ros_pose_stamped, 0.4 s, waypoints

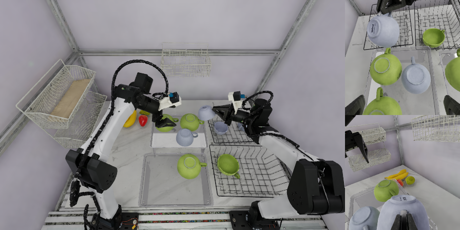R 413 -154 283, 48 88 -8, 87 -48 -13, 8. L 359 47 304, 9 -78 -62, -99 0 -14, 91. Camera -55 59 796, 64 -1 -76, -1 -100 1
right_pose: {position: {x: 0.4132, y: -0.1540, z: 0.2830}, orientation: {x: -0.654, y: -0.332, z: -0.559, w: 0.386}}
right_gripper: {position: 0.0077}
left_pose: {position: {x: 0.3586, y: 0.0469, z: 0.3041}, orientation: {x: 0.615, y: -0.656, z: 0.351, w: 0.261}}
left_gripper: {position: 0.0909}

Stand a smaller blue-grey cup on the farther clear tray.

right_pose: {position: {x: 0.3706, y: -0.0956, z: 0.3005}, orientation: {x: -0.556, y: -0.435, z: -0.602, w: 0.372}}
right_gripper: {position: 0.0000}
left_pose: {position: {x: 0.3583, y: 0.0462, z: 0.3041}, orientation: {x: 0.614, y: -0.657, z: 0.351, w: 0.261}}
left_gripper: {position: 0.0920}
